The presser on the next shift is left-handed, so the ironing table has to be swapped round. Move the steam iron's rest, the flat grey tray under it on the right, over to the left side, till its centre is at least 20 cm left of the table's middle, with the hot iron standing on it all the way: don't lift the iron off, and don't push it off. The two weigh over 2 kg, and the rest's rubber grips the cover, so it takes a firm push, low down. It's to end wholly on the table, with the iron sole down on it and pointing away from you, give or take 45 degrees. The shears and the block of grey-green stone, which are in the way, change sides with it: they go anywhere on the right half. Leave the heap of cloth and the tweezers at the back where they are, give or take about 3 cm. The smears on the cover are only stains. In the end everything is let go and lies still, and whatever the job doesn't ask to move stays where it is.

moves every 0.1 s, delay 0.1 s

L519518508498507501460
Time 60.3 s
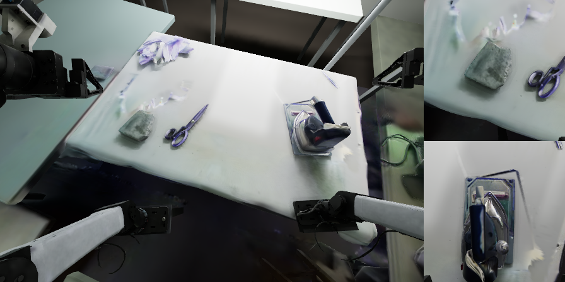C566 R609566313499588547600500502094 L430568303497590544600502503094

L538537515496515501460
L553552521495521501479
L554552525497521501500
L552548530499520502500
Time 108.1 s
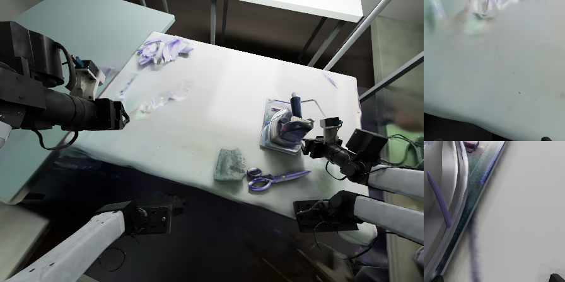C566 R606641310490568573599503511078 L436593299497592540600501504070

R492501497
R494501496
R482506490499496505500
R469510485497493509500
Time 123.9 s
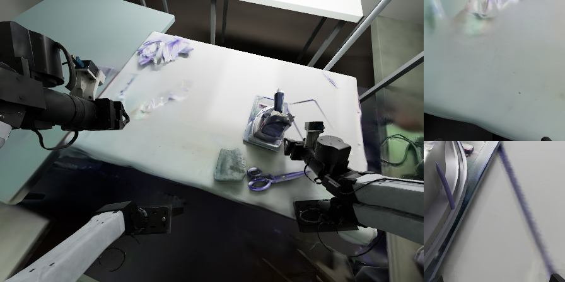C566 R589640308499561580600501500078 L436593299497592540600501504070

hold
hold
R500498501
R500498501
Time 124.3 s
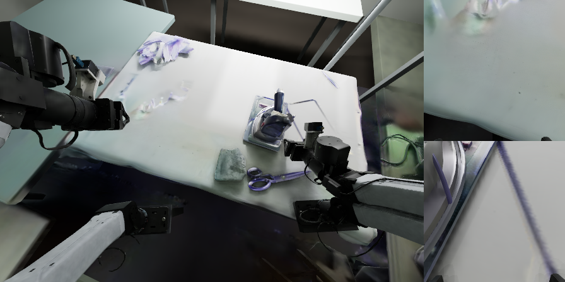C566 R590640308500562579600500500078 L436593299497592540600501504070

R499498501
R499498501
hold
R504498501
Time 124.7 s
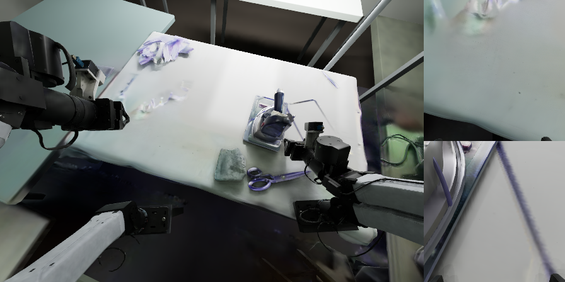C566 R590640308500561579600500500078 L436593299497592540600501504070

R504499500
R503500500
R501502499
R501503499
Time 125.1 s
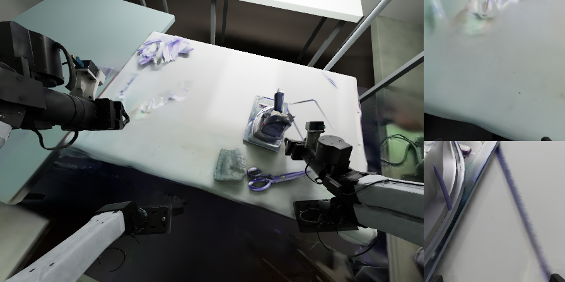C566 R590639309500560580600499500078 L436593299497592540600501504070

R501502499
R501502499
R500502499
hold
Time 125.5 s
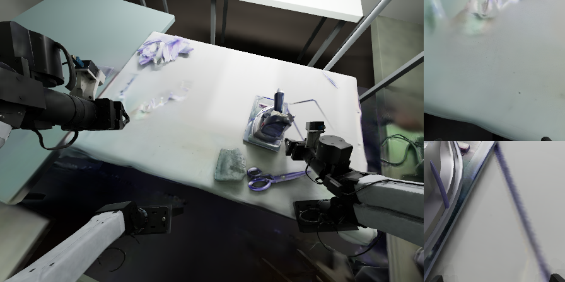C566 R590640308500561579600500500078 L436593299497592540600501504070

hold
R504500500499501501500
R505500500
R504500500
